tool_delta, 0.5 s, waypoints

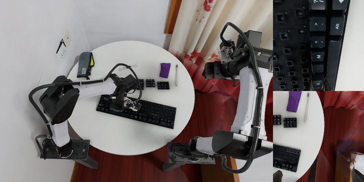R 342 560 412, -1 90 45, 100 2 -2, 92. L -78 829 377, 0 100 -1, -22 -1 -98, 15. Camera 869, 2 86 50, 100 -2 0

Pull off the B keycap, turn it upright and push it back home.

R500500500500500500500 L498500514499499499494
